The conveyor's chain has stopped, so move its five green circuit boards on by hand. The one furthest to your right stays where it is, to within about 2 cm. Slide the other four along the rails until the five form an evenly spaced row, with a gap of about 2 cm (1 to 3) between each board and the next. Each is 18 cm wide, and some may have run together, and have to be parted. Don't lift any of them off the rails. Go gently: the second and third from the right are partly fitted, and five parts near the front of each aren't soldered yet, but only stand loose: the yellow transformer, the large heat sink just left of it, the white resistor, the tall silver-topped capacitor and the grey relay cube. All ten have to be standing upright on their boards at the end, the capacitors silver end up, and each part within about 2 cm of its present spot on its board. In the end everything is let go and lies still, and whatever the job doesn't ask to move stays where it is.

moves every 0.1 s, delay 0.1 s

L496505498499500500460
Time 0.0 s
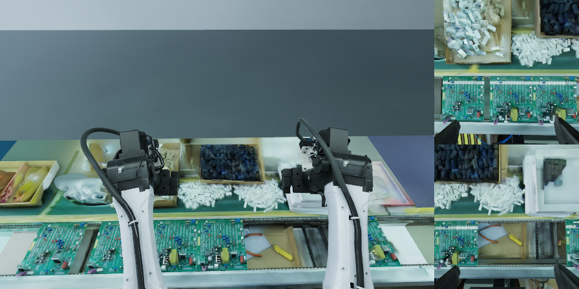C546 R558642343502587549600499499092 L458642339496587549600501506092

L491510496499500500460
L482518492498500500460
L476522489499501500460
L481517489500503500460
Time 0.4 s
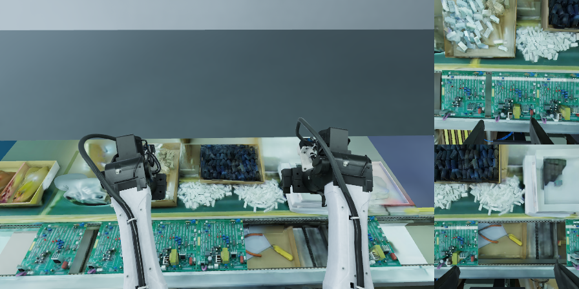C546 R558642343502587549600499499092 L453648337495589544600501508033

L482517490500505500478
L480518490500505500500
L477523488500504500500
L484515492501505500500
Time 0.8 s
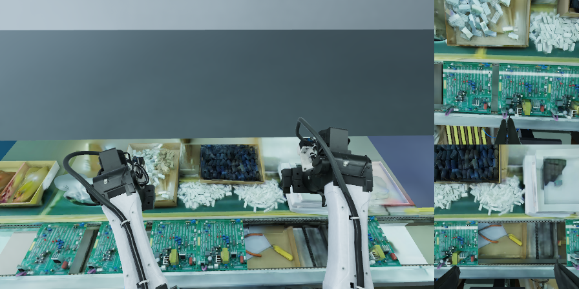C546 R558642343502587549600499499092 L445656333496592540600500509000

L485514492501505500500
L481516493501505501500
L476524490499504500500
L483517493500505500500
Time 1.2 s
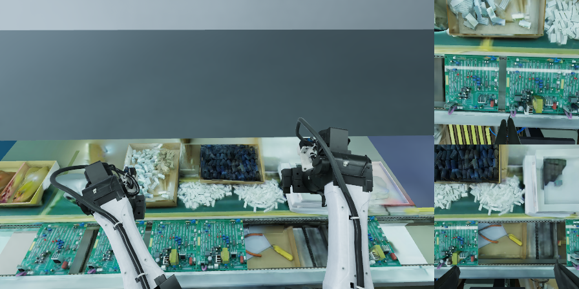C546 R558642343502587549600499499092 L438664328496593537600500509000

L483519494499505500500
L480522494499505500500
L475528491498504499500
L482522493499504499500
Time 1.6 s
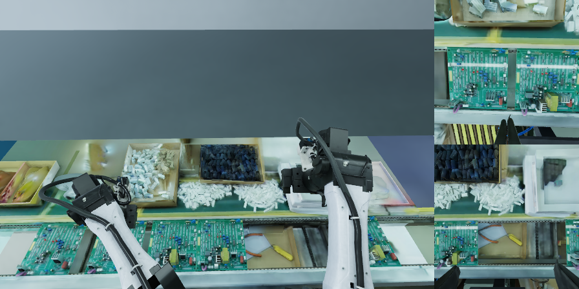C546 R558642343502587549600499499092 L431671325497594534600501508000

L482521493499504499500
L479522493499504500500
L474528491498503499500
L482522493499503499500
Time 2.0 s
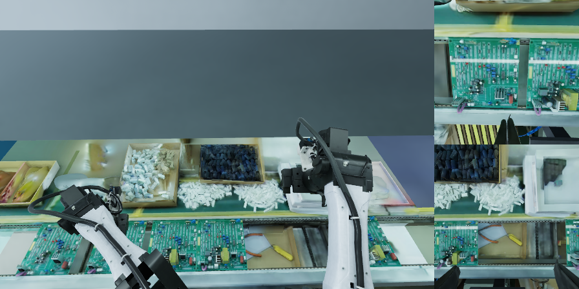C546 R558642343502587549600499499092 L424679321497595530600500507000

L482523493499504499500
L479525493499503500500
L476530491498503500500
L484524492498503499500
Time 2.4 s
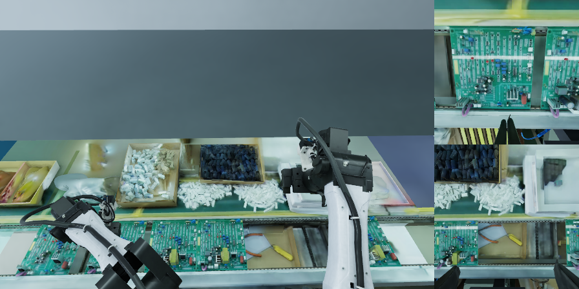C546 R558642343502587549600499499092 L416689318499596527600500506000

L488521494499503500500
L491520497
L492521497
L494519496499501499500
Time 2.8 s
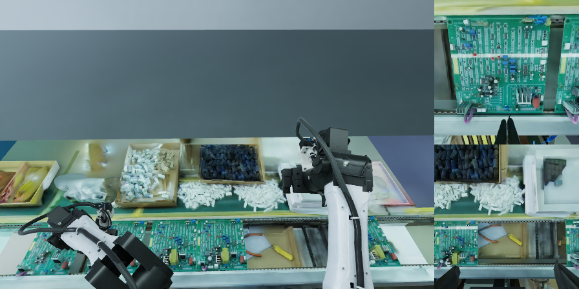C546 R558642343502587549600499499092 L413695316499596526600500505000

L494515497
L495512498
L496510498
L497510498
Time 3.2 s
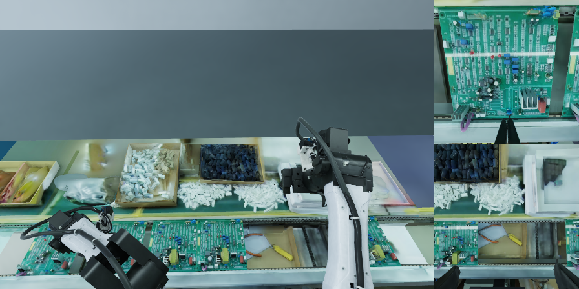C546 R558642343502587549600499499092 L412700316500597526600499504000

L497510499
L498511499
L498510499
L498507499
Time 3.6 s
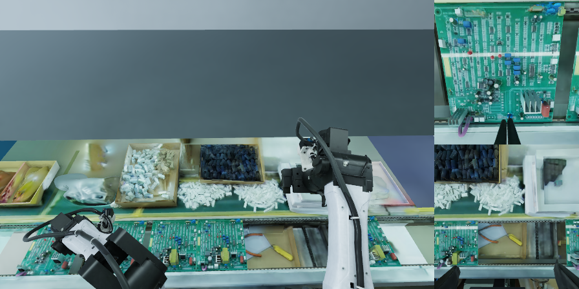C546 R558642343502587549600499499092 L412703316500597526600499504000

L497504499
L497502499
L497502499
L497502499
L497502499
L497502499
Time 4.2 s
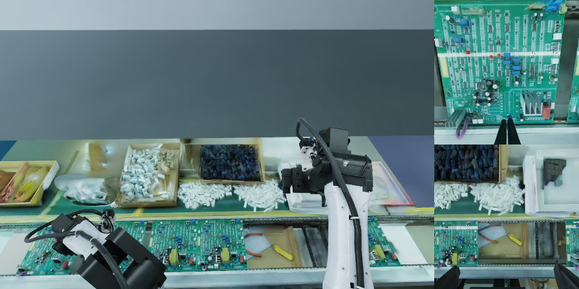C546 R558642343502587549600499499092 L412704315500597525600499504000

L498501500
hold
hold
hold
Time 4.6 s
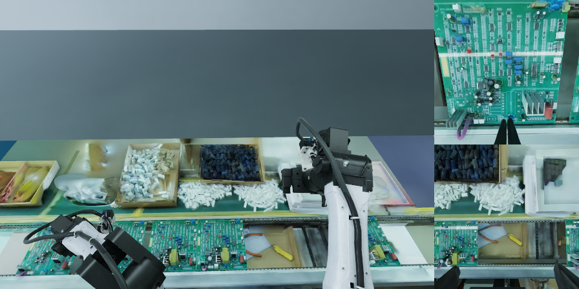C546 R558642343502587549600499499092 L412704315500597525600499504000

hold
L499505501
L499511501
L501520499
L502526498
L508524498
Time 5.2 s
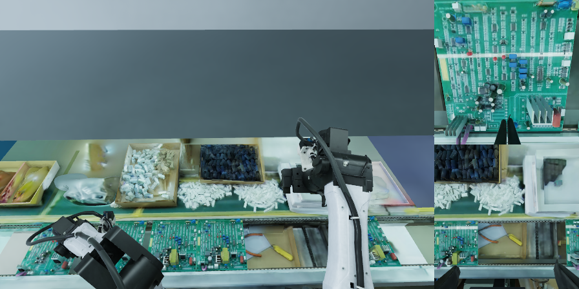C546 R558642343502587549600499499092 L410708316499597526600500504000

L515520499
L518510500
L517503501
L516497504
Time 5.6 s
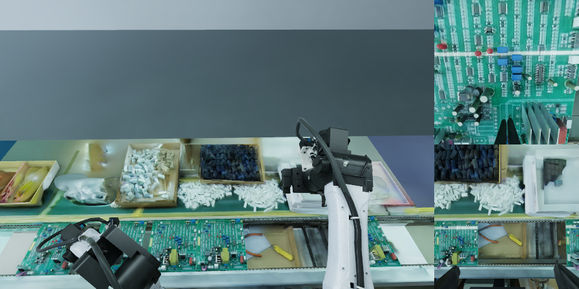C546 R558642343502587549600499499092 L414716314501597525600498504000

L515493505
L518491505
L521492505
L520493506
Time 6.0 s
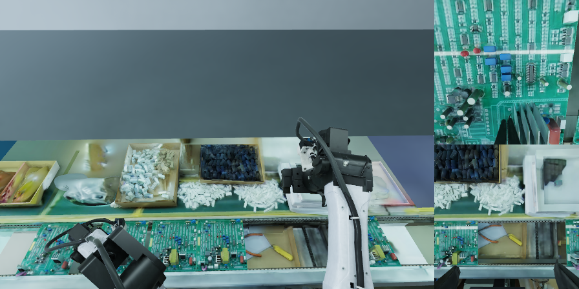C546 R558642343502587549600499499092 L419716314501597524600498504000

L518493506
L517494505
L518495505
L527495504
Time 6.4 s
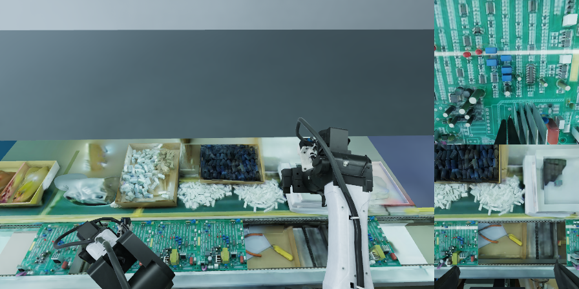C546 R558642343502587549600499499092 L424715314499597524600500504000

L536496504
L545497504
L550499503501499496500
L552500502501498496500
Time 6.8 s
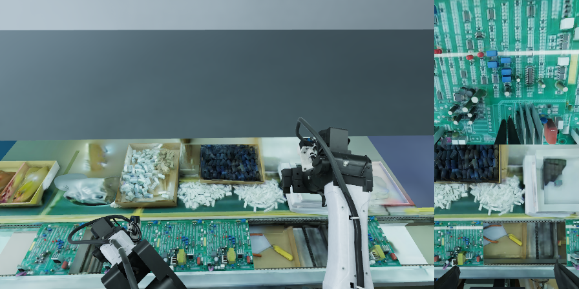C546 R558642343502587549600499499092 L432714315495597525600504503000

L552500501501497496500
L552501500501497495500
L552501499500496495500
L552502498500496494500
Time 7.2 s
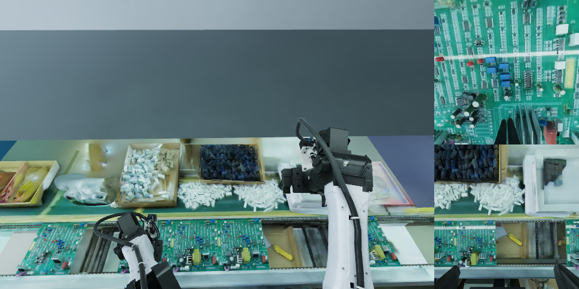C546 R558642343502587549600499499092 L445714317494596526600506501000

L552502496500495494500
L550502495499494494500
L550502495499494494500
L549502496499493495500
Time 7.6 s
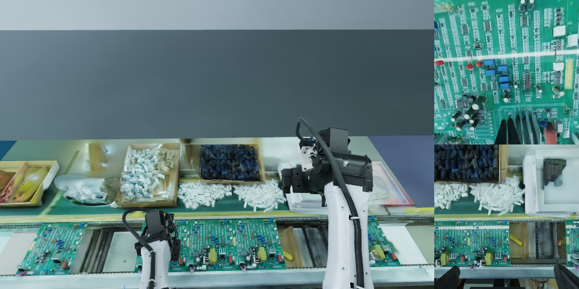C546 R558642343502587549600499499092 L460714318495596527600506499000

L548502495499493495500
L547502495499493495500
L546502494499493495500
L545501495499493495500
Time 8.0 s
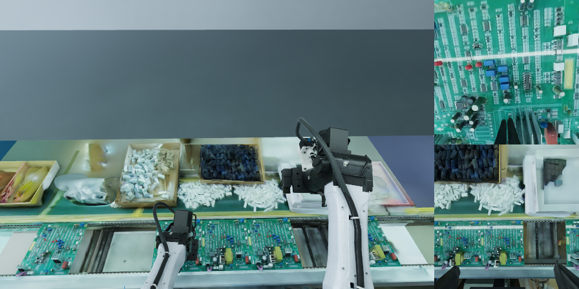C546 R558642343502587549600499499092 L476714317495596526600505498000

L545500496499493496500
L547498500500493495500
L549494504502493495500
L551492507503493494500
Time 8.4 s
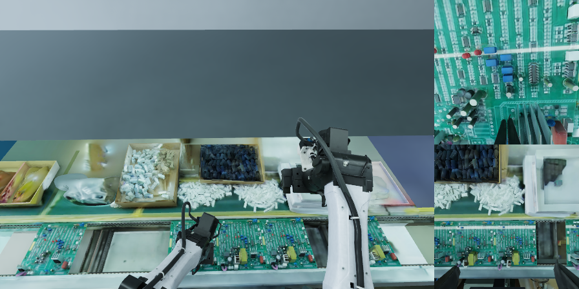C546 R558642343502587549600499499092 L488717315493597523600507499000

L549491508503494494500
L539490508503494494500
L535490508504495494500
L533490508504497495500
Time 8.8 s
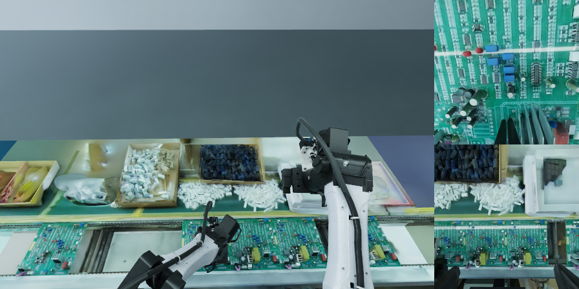C546 R558642343502587549600499499092 L497717315493597523600507502000

L533490508504498495500
L531490508503498494500
L526490508503498494500
L525490507503499494500
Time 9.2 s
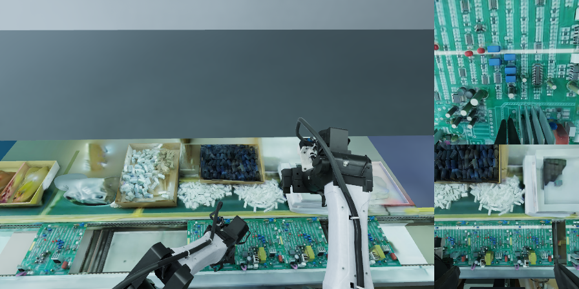C546 R558642343502587549600499499092 L502717316492597523600507504000

L525490507503500494500
L527490507503501494500
L525490507503501494500
L525489506503500494500
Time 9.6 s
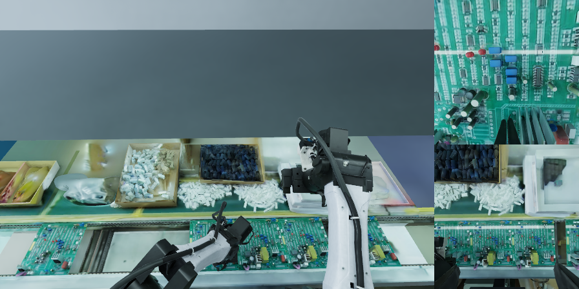C546 R558642343502587549600499499092 L504717316492597524600507505000

L525489506503500494500
L524490506503501495500
L521490506502501495500
L519490506502501495500
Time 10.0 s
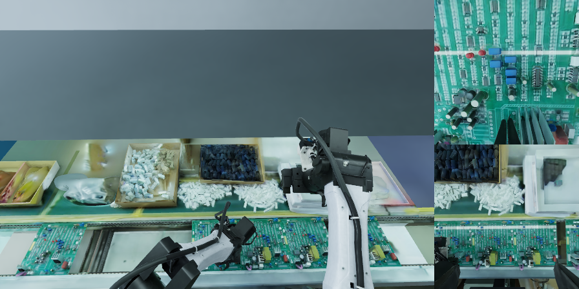C546 R558642343502587549600499499092 L506717316492597524600507505000

L518490506502501494500
L518490506502501494500
L518490506502501494500
L518490506503501494500
L518490505502501494500
L518490505502501495500
L518490505502501495500
L518490506502501494500
L518490506503501494500
L518490506503501494500
L518490505502501494500
L518490505502501494500
L518490506503501494500
L518490505503501494500
L518490505502501494500
L518490505502501494500
L518490505503501494500
L518490506503501494500
L518490505502501494500
L518490505502501494500
L518490506503501494500
L518490506503501494500
R501506498499500500460 L519490505502501494500
R502512495498500500460 L521490505502501494500
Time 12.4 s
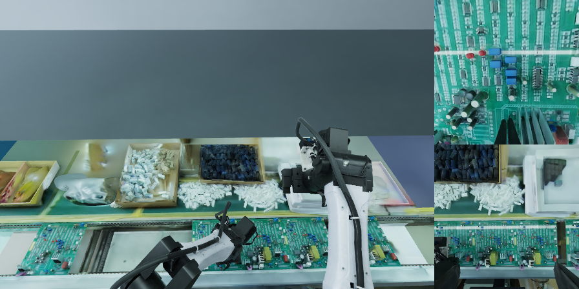C546 R558642343502587549600499499082 L507717317492597524600507505000

R503525490497500500460 L523490505503501494500
R504531485497500499460 L524490506503501494500
R503523486498499499460 L522490506502501495500
R503524486498499499478 L522490505502501495500
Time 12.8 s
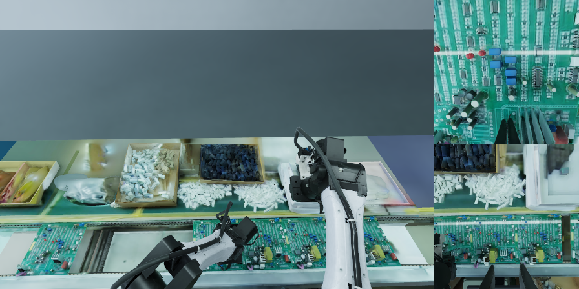C546 R559651341502590544600499498013 L508717317492597524600507505000

R505529486498499499500 L522490505502501494500
R505537482496499499500 L522490505503501494500
R505538482496498499500 L522490505503501494500
R504537482496498499500 L523490505502501494500
